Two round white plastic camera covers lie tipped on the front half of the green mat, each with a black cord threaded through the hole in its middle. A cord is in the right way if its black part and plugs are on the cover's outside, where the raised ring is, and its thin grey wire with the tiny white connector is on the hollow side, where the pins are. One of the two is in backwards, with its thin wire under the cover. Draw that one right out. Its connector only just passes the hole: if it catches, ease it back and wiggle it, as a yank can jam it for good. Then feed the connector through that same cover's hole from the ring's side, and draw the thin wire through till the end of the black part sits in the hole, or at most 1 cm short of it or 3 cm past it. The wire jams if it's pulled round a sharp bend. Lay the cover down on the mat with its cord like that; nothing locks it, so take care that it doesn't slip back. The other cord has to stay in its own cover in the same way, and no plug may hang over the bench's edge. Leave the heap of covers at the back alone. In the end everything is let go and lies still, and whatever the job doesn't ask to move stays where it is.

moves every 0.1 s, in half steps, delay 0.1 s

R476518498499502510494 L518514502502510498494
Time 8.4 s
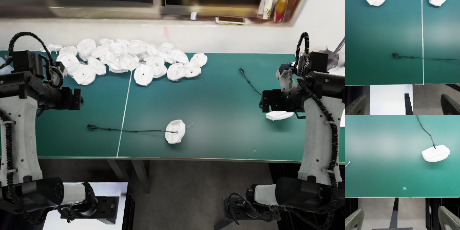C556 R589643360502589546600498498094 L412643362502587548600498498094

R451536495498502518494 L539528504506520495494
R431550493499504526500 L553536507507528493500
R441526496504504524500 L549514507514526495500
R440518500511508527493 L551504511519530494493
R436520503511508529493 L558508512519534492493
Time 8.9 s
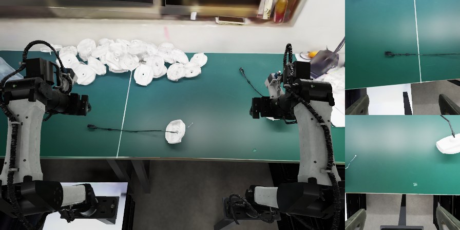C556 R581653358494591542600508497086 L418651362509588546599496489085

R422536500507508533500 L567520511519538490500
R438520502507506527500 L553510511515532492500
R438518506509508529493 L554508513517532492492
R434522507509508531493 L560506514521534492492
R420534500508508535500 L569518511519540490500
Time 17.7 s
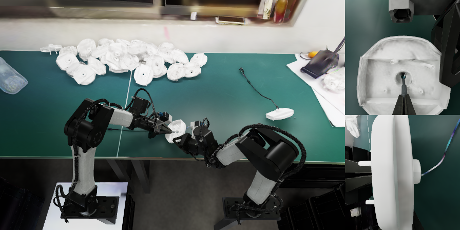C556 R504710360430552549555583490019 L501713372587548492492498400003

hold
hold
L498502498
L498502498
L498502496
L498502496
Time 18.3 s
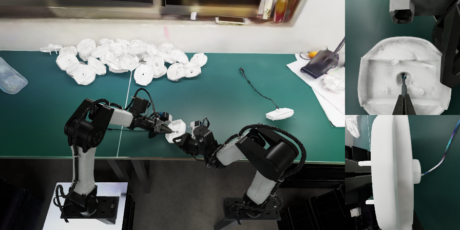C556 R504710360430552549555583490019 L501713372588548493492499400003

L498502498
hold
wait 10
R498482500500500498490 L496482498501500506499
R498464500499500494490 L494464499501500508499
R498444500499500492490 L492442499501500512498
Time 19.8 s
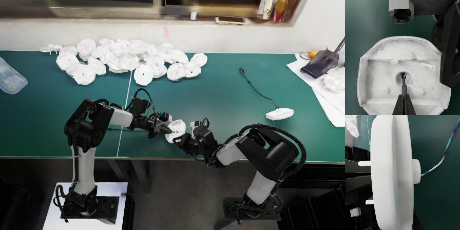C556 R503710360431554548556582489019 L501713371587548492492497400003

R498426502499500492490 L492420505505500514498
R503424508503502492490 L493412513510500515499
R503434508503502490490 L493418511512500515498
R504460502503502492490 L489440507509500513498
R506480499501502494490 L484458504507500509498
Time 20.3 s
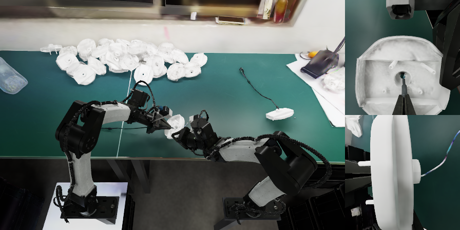C556 R502699360433557547560580489019 L499702371584554492493496400003

R510490499 L488468505507502505498
R510488503 L489464509510502503498
R511486507 L489458513512502501498
R511486507 L490454515512500501498
R509486507 L491454515512500501498
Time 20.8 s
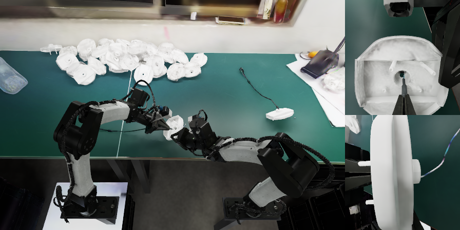C556 R502699358433558546561579489019 L498702370582556489491494401003

R507488509 L492458517512500499498
R507492509 L492462517512498499498
R505496508 L492466517512498499499
R505496508 L492466517510498499499
R503496506 L493470515510498501499
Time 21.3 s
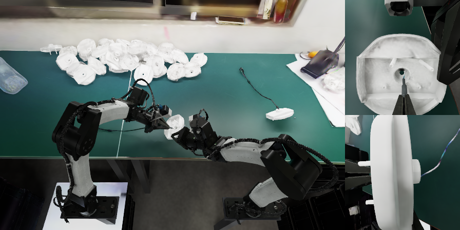C556 R502698359434558548561578489019 L497700370583556491492495400003

L499476512510500499498
L503486508508500499499
R497504494 L505494506
R495504494 L504496504
R495504494 L504496504
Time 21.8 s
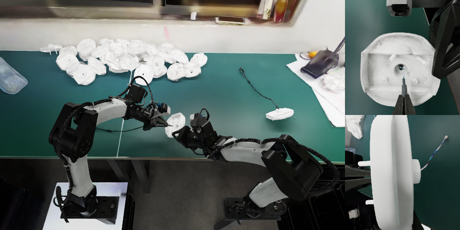C556 R503697360435558549561578489019 L497697372582556493492498400003

R495504494 L504496504
R495504494 L504496502
R497504494 L504496502
R498504496 L504498502
R498504496 L504498502
R498504496 L502498502
R498504496
R500504498
R500504498
hold
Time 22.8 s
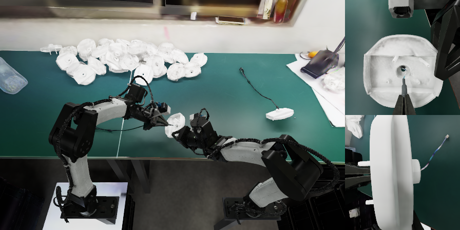C556 R503697360434557549561579489019 L497697372583556493492499400003

hold
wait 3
L488490499
L478480500
R501502506499498506490 L471466507
R499502514499498512490 L465460514
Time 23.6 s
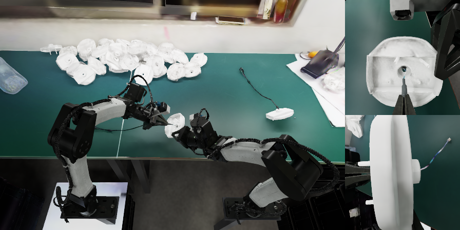C556 R503697361433557548560579489019 L495694374583556495494501400003

R501500528500496522490 L468454521496502496499
R500498534501494530490 L474456517493504495498
R500496534502494536490 L479460514489504495498
R495492533500492540490 L487466513487504495498
R491484531503490544490 L493476515485504493498
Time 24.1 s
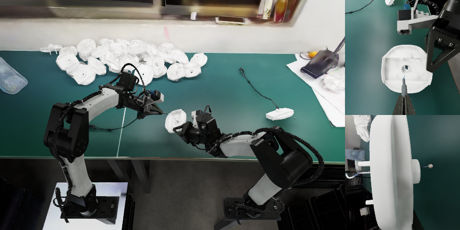C556 R504699369425545548546588489019 L491681382584554500496506400003

R489480531503490546490 L498488516483504494498
R491480531503490546490 L504500518481504494498
R495488531499490544490 L508502523481504494499
R498488534498492542490 L513498525481504492498
R498488538498492542490 L515492527483502490498
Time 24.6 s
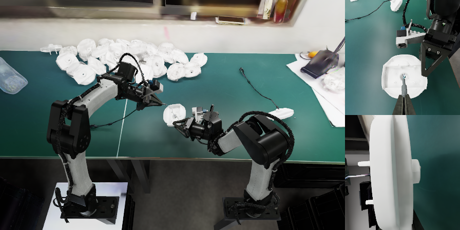C556 R503698376414524545524597495019 L491678387584554499496505400003

R498488524495494531490 L510482515485502490499
R499492510494496519490 L504478504483504490498
R500498498491498509490 L502480496483504492498
R500510498488500503490 L501484494483504492498
R502520500484502500490 L503494492481504492499
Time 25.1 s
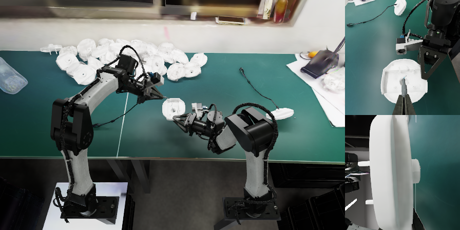C556 R502693380410509543510600500019 L492672390584553500497505400003

R504526500484502498490 L503492494483504492498
R504526500486502497490 L504488496485504491498
R504526500486502497490 L502486498487504489498
R504528500485502495490 L502484500487504489498
R504528500487502495490 L504486500489504489499
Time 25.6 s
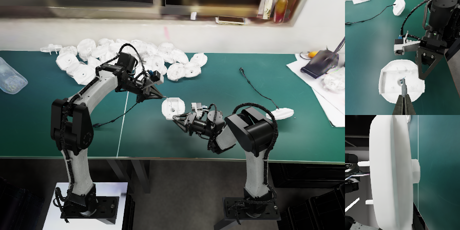C556 R502693379409508542508600499019 L491670390584554498497502400003

R504528500487502495490 L506488499491504489499
R504526500489502495490 L506490499491504489499
R504524500489502495490 L506488501493504489498
R504524500491502495490 L508488501493506487498
R504522500491502495490 L508486501495506486499
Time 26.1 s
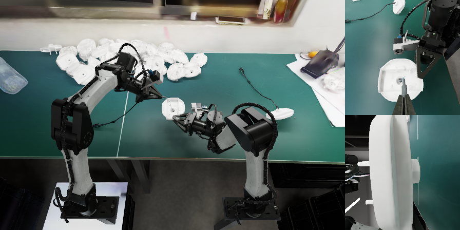C556 R502693379409508542508600498019 L491671390583555498497500400003

R504522500491502495490 L508486499495506486498
R504520500492502497490 L508484495495506486498
R504518500492502497490 L507482493497504488499
R504518500492502497490 L508484495499504490499
R504518500494502497490 L506484495501504492498
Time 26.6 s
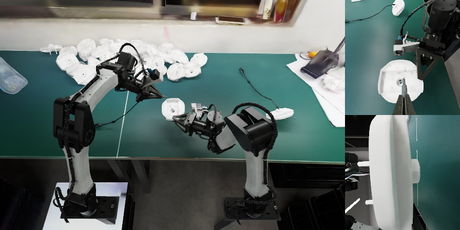C556 R502694379409509542508600498019 L491671390585553496496497400003

R504518500492502497490 L506488495501502494498
R504520498492502497490 L504490498
R506520497491502495490 L504492498
R506522497491502495490 L502492500
R506522497491502495490 L502494500
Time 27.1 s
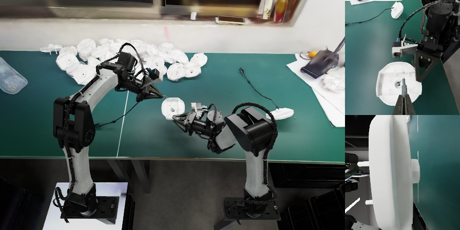C556 R501693380409508542508600498019 L492670390586551495496497400003

R506522497491502495490 L502494500
R506522497491502495490 L502494500
R506522497491502495490 L502494500
R506522497491502495490 L502514500
R506522497491502495490 L504530500
R506522497491502495490 L504542498
R506522497491502495490 L504536496
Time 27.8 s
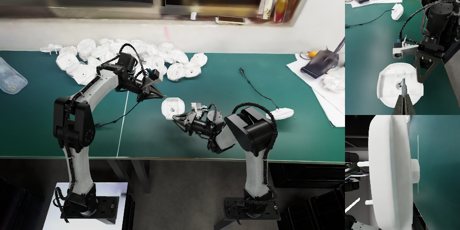C556 R501694380409509542508600498019 L492671390587549495495499400003

R506518497492502497490 L502538498
R504514498 L500540496497498506498
R504512498 L500544496497498506498
R502508498 L499546494495498509498
R502504498 L499546494495498509498
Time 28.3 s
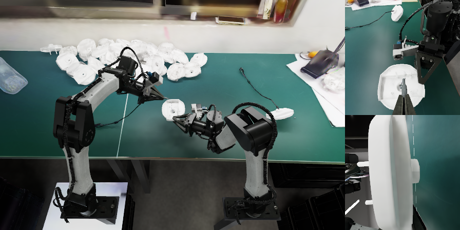C556 R502696379410511541510599494019 L493674390588547495494501400003

L500548496495498509498
L500552496495496509498
L498548496493496509498
R500496500 L498544496493496511498
R498492500 L496540496493496511498
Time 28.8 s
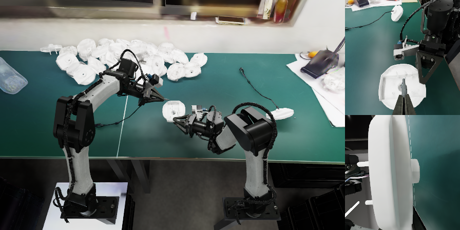C556 R502697379410513542510599492019 L493676390589546495494502400003

R498492500 L496540496493496513498
R498492500 L496540496491496513498
R498492500 L495540494491496513498
R498494500 L495538494493496511498
R498494500 L496536496493496511498
R498494500 L496530500495496511498
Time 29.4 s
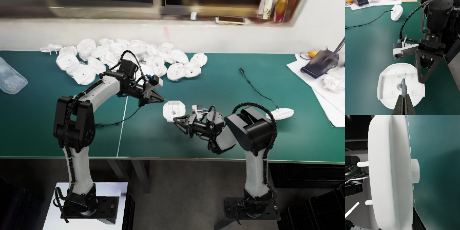C556 R502698379410514542511599491019 L493677389589546495494499400003

R498488502506498501490 L498522502497496510498
R498486502506498501490 L498520502499498508498
R498486502506498501490 L498518500499498506498
R498484502508498503490 L498514500
R498484502508498503490 L498512500
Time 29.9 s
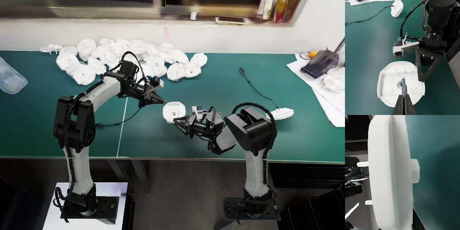C556 R503699379410515542511599490019 L493679390587549496495499400003

R496484502508498503490 L498510500
R496484502508498503490 L498510500
R498484502508500503490 L498510500
R498484502508500503490 L498508500
R498484502508500501490 L500506500
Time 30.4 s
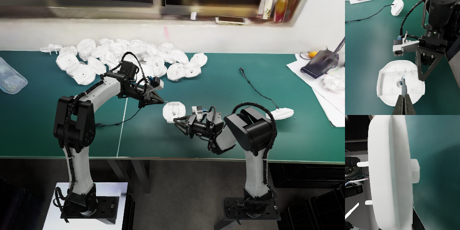C556 R503698379410514542511599490019 L493679390587549496495499400003

R498486502506500501490 L500506500
R498488502 L498506500
R498488502 L500506500
R498490500 L500506500
R498490500 L500504500
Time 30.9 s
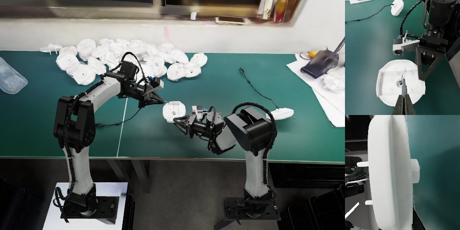C556 R502698379410514542511599491019 L493680390587549496495499400003

R498492500
R498492500
R498492500
R498492500
R498492500
R498494500
R500494502
R500494502
R500494502
R500494502
R500494502 L499502494
R498494500 L499504488
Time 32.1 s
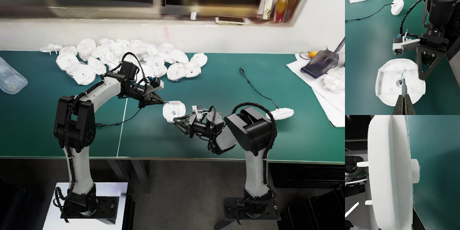C556 R502698379410513542511599492019 L493680390587549495496499400003

R498494500 L498506484
R500494502 L499498486
R500494502 L499486494506500499498
R500496500 L500474500508500497498
L500470502510500497498
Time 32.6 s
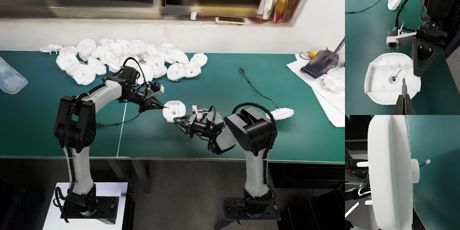C556 R503697379410513543511599492019 L492685387586550493495494400003

L500470502510500497498
L500470502510500497498
L500472502508500497498
L500472500508500497498
L500474500508500497498
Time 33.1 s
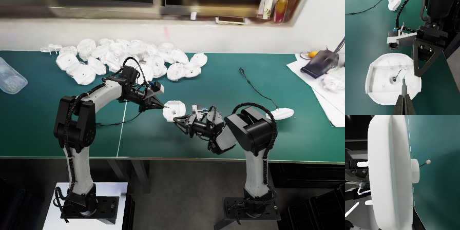C556 R503697379410513543511599492019 L492683387587550494495497400003

L500482500
L500494500
hold
L500506500
L500506500
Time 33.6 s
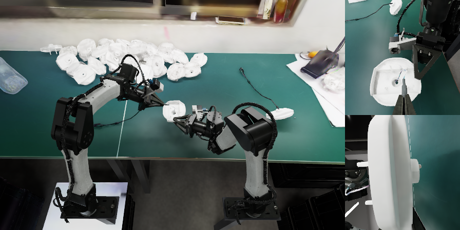C556 R503697379410513543511599492019 L493680387587549496495499400003

L500506500
L500506500
L500506500
L500506500
L500506500
L500506500
L500506500
L500506500
L500506500
L500504500
L500504500
L500504500
R501498506 L500504500
R501496510
R499496512 L500504500
R499496514
R501500512
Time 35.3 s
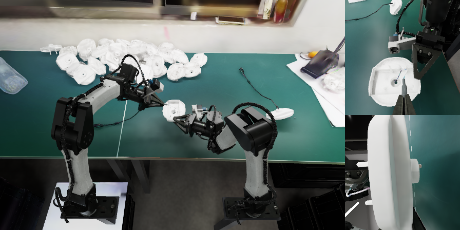C556 R502696380410512543510599494019 L493681387587549496495499400003

R503504508
R505506508
R503506506
R503506506
R502506504
R502506502
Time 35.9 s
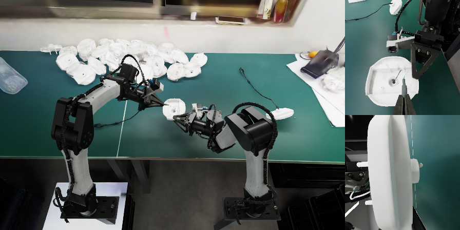C556 R502696381411512543510599493019 L493681387587549496495499400003

R500506500
R500504500
hold
hold
hold
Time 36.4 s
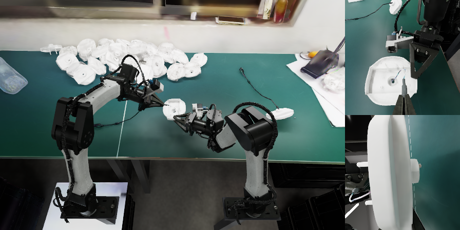C556 R503697381411513543511599492019 L493681387587549495495499400003

hold
R498494498
R496486496
R496484496
R496484498
R496492498
R496498496
R496498496
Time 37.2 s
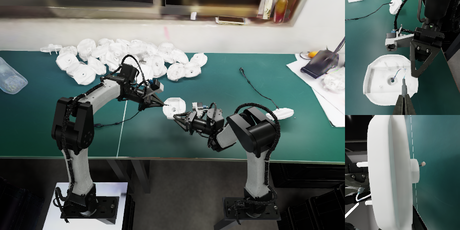C556 R503695381411513543511599492019 L493681387587549495495499400003

R496498496
R498496498
hold
hold
hold
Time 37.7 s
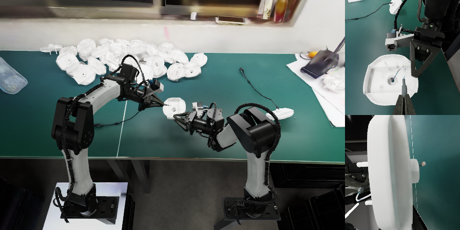C556 R503694381411513543511599492019 L493681387587549495495499400003

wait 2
R501502494
R503502490
R504502483
R506506481
R506510479
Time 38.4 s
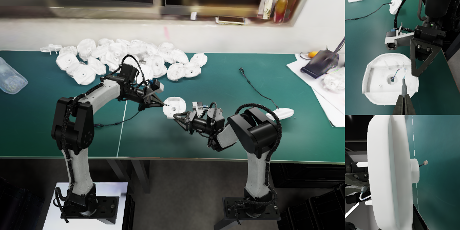C556 R503693381411513543511599493019 L493681387587549495495499400003

R504510481
R503506486
R501504488
R501502488
R501502488
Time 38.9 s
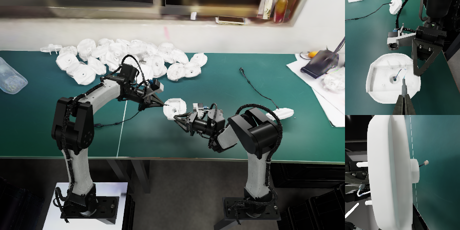C556 R503694380411513543511599492019 L493681387587549495495499400003

R501502490
R500498496
hold
hold
hold
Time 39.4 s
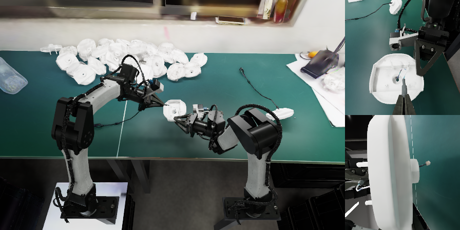C556 R503694379410513543511599493019 L493681387587549495495499400003

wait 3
R497504494500498500490
R495508490
R493508487498496500490
R493510489
R495512492
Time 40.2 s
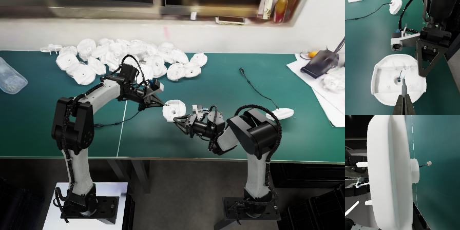C556 R502694377410512542510599493019 L493681387587549495495499400003

R498510496
R500512498
R500512498
R500512498
R500512500
R500512500
R500512500
R500512500
R500512500
R500512500
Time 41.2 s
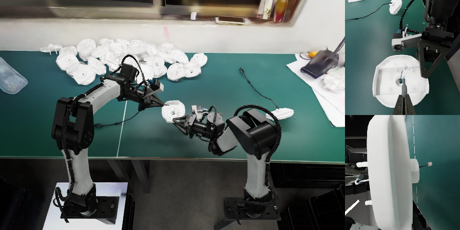C556 R502694376410512541510599494019 L493681387587549495495499400003

R500508500
hold
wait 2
R501502492500498500490
R500502484
R502502478
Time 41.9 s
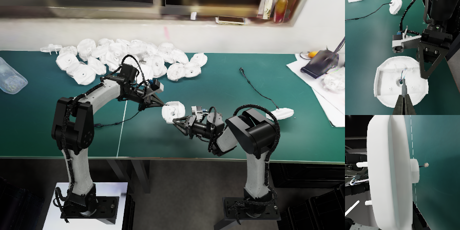C556 R502696376410513541511599492019 L493681387587549495495499400003

R502500478502496500490
R500494480
R500488482504496502490
R500486480504496502490
R501484486506496501490
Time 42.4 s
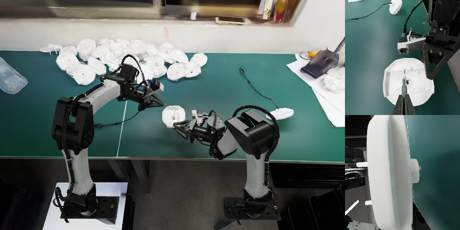C556 R502698372409515540512599490019 L493681387587549495495499400003

R499480492506498503490
R498478496508498503490
R498478496506498503490
R500480496506498501490
R500482496506498501490
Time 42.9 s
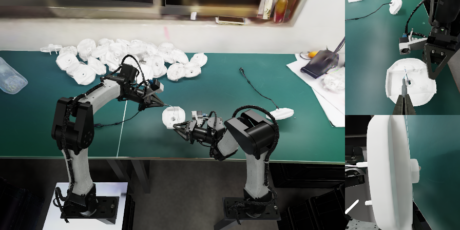C556 R502698371409515539512599491019 L493681387587549495495499400003

R500482498504498502490
R498482500506498501490
R500486500
R500494500
hold
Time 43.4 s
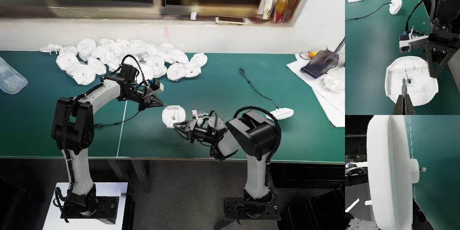C556 R502696371409513540511599493019 L493681387587549495495499400003

hold
hold
L498494500
L498488500
L498482500
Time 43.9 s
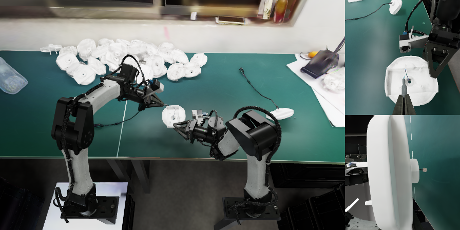C556 R502696371409513540511599493019 L493681387587549495495499400003

L498476500
L498470502
L498462504
L499454506
L497450506
L496448504
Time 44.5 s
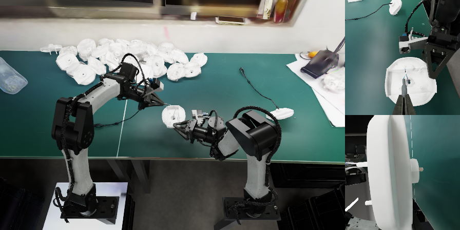C556 R502696371409513539511599494019 L493679387587550495495498400003

L496448502
L496456502
L496462502
L496466504
L496464504506500499498
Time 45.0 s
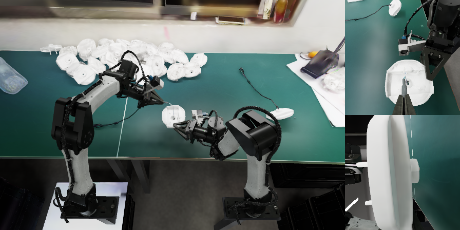C556 R502696371409513539511599494019 L492677387586550494495495400003

L497464506508500499498
L498470504508500499498
L498484500
L498490496
L498490498
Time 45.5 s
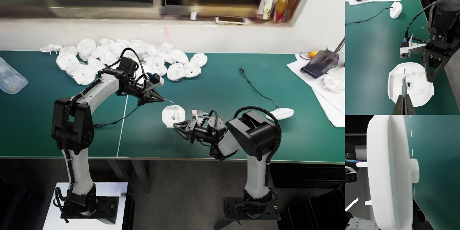C556 R502696371409513539511599494019 L493674388587550495495497400003

L498490498
L500490498
L498490500
L500492500
L500496500
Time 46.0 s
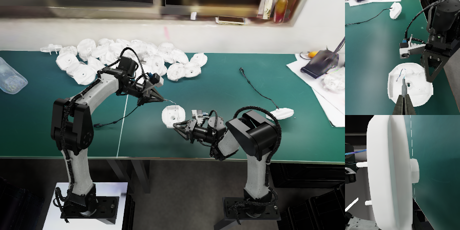C556 R502696371409513539511599494019 L493672387587549495495499400003

hold
hold
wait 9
R500500500502502500490 L500472502484494498498
R500500500506506497490 L502442504472490497498
R500500502508506497490 L503440506471490495498
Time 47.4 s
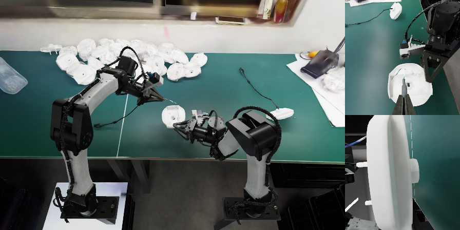C556 R502696371409513539511599494019 L492669387587550495497496400003

R500500500516506494490 L476464519467490495498
R502498500523504492490 L448502523457488494498
R502498502529506489490 L427518536451488493498
R504498500523506490490 L447532528457492494498
R504498500560500474490 L450536517451494493498
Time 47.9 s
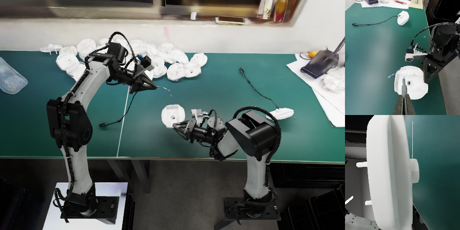C556 R502696371410513541517598505019 L481660395588548498508482402003

R504498500596494458490 L447530512447492489498
R504496500627490445490 L456524503442490486498
R504496500642488437490 L463526494438486486498
R504496500650486434490 L477528476436484486498
R502496500654486432490 L489524469434484485498
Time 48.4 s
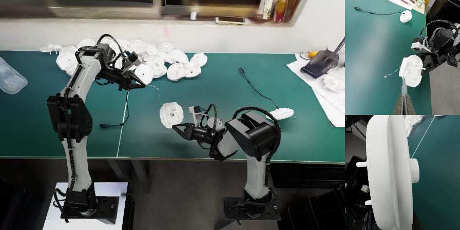C556 R502696371410513541540560569019 L473662395589544494514458410003

R502496500656486432490 L490526463432482485498
R504496500656486432490 L490514461432480485498
R502496500656486432490 L484500461436478484498
R502496500658486431490 L482488460440476484498
R504496500656486432490 L486484459442476484498
